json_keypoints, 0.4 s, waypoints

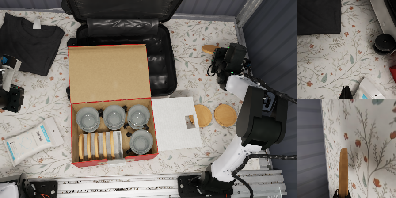R 516 -405 71, 81 -13 -57, -58 1 -82, 7. L 292 306 182, 54 -15 -83, -26 -97 1, 0. Camera 1 7 886, 35 -13 -93, -4 -99 12
{"right": {"points": [418.9, -389.7, 140.1, 523.9, -404.8, 82.3, 508.3, -404.7, 60.2]}, "left": {"points": [226.9, 323.8, 281.6, 289.1, 296.0, 182.2, 294.3, 315.3, 182.1]}}

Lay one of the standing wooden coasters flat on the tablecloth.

{"right": {"points": [456.7, -411.0, 131.8, 566.4, -430.4, 86.1, 557.5, -428.8, 68.3]}, "left": {"points": [226.7, 323.7, 281.4, 289.0, 296.0, 182.2, 294.3, 315.3, 182.1]}}
